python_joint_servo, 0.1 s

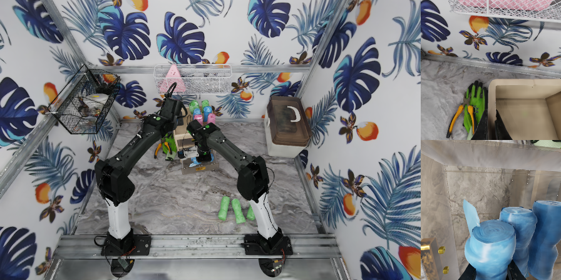R joints 39 124 120 -75 -2 -62, 360 -11 136, 12 15 -98, 97 18 15, 27. L joints -28 115 116 -42 -30 -24, 521 129 274, 81 15 -57, 18 -98 -1, 8. Camera -116 -58 886, 62 0 -78, 0 -100 0
right.servo_j([0.679, 2.161, 2.098, -1.305, -0.027, -1.089])
right.gripper.move(0.027)
left.servo_j([-0.483, 2.007, 2.031, -0.730, -0.530, -0.416])
left.gripper.move(0.008)

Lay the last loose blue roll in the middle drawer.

right.servo_j([0.669, 2.134, 2.023, -1.220, -0.009, -1.094])
right.gripper.move(0.043)
left.gripper.move(0.000)
